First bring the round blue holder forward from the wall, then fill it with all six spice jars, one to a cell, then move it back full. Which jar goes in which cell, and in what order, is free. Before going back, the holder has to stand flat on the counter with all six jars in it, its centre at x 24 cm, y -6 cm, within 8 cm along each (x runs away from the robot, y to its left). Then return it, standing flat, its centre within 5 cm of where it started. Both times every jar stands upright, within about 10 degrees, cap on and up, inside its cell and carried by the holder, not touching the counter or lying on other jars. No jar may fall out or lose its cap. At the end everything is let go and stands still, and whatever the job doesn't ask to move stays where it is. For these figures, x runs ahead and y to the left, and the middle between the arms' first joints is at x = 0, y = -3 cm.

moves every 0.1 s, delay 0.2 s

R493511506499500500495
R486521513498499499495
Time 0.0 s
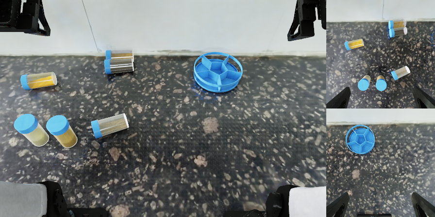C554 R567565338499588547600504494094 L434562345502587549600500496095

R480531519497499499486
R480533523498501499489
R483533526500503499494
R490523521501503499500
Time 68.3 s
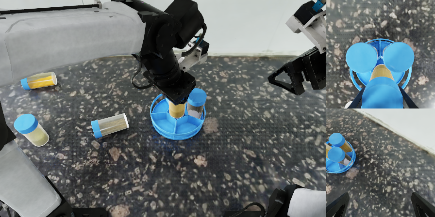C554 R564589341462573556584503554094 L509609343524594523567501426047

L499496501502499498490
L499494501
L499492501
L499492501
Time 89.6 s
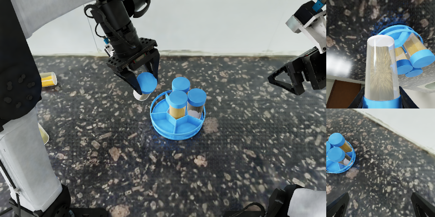C554 R564589341462573556584503554094 L490601342534591476573491567047

L512492509483478488490
L512491510484478487490
L513491512486478486490
L513494513487478485490
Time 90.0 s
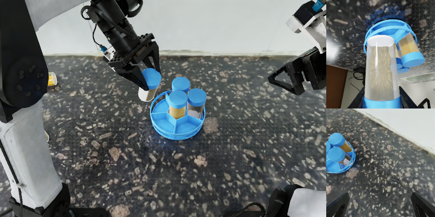C554 R564589341462573556584503554094 L493600345549582471558495582047

L513499512487479485490
L510503509490484488490
L508503507494489492490
L505502505497493494490
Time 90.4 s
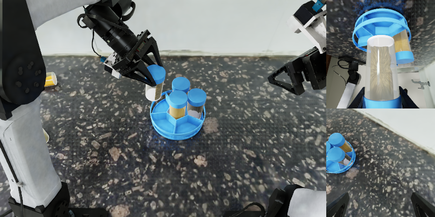C554 R564589341462573556584503554094 L496601348566571473538499592047

L503502504498495496490
L501503503499496497490
L500503502499496497490
L499502502499497498490
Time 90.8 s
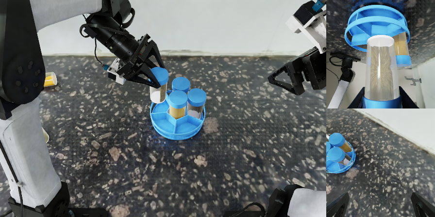C554 R564589341462573556584503554094 L498603349569568475534500594047

L499499501499497498490
L499496501499498498490
L499496500498498499490
L499495500498498499490
